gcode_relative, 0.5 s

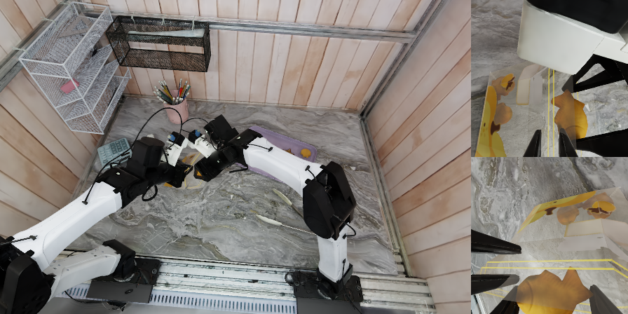R 297 99 141, 8 57 -82, 83 -49 -26, 62. L 287 146 167, 59 -47 -66, -46 -86 20, 16. Camera -113 -22 842, 56 2 -83, 7 -100 2

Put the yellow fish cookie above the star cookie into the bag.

T1 G91 G1 X-1.1 Y-1.9 Z2.1 A-0.2 B0.0 C0.1 S77.4
T2 G91 G1 X-0.2 Y-0.5 Z0.2 A-0.4 B0.0 C-0.6 S0.0
